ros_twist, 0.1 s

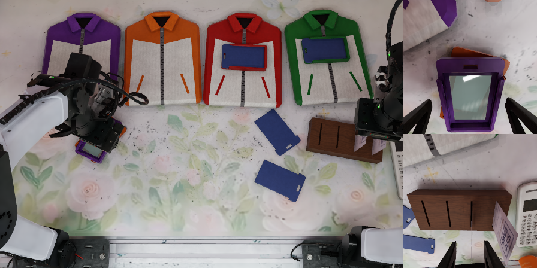R 253 -341 94, -1 0 -100, -20 -98 0, 33. L 266 249 31, 0 0 -100, -41 -91 0, 89. Camera 1 -2 872, 30 1 -95, 0 -100 -1

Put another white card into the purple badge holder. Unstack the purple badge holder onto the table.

right_twist: {linear: {x: 0.000, y: 0.000, z: 0.000}, angular: {x: 0.00, y: 0.00, z: 0.00}}
right_gripper: {position: 0.000}
left_twist: {linear: {x: 0.000, y: 0.003, z: -0.001}, angular: {x: 0.00, y: 0.00, z: 0.00}}
left_gripper: {position: 0.056}
